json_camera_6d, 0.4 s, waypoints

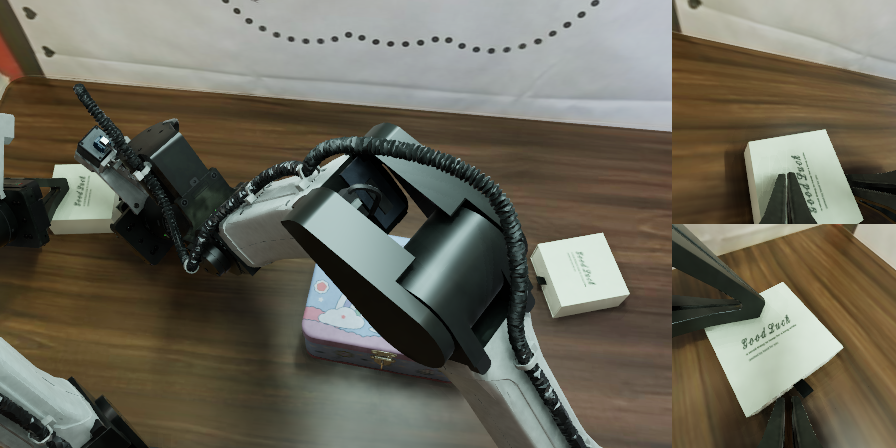R -245 -19 793, -68 -7 73, 53 -74 41, 6. L -323 -43 778, 38 -42 82, 91 4 -41, 2. Camera 708, 0 -49 -87
{"right": {"position": [-0.245, -0.019, 0.793], "rotation": [-0.515, -0.664, -0.543, 0.526, -0.744, 0.411], "gripper": 0.006}, "left": {"position": [-0.323, -0.043, 0.778], "rotation": [-0.138, -0.906, -0.401, 0.913, 0.041, -0.406], "gripper": 0.002}}

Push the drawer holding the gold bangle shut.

{"right": {"position": [-0.245, -0.014, 0.796], "rotation": [-0.535, -0.672, -0.512, 0.530, -0.739, 0.416], "gripper": 0.005}, "left": {"position": [-0.322, -0.034, 0.786], "rotation": [-0.152, -0.920, -0.362, 0.915, 0.008, -0.404], "gripper": 0.002}}
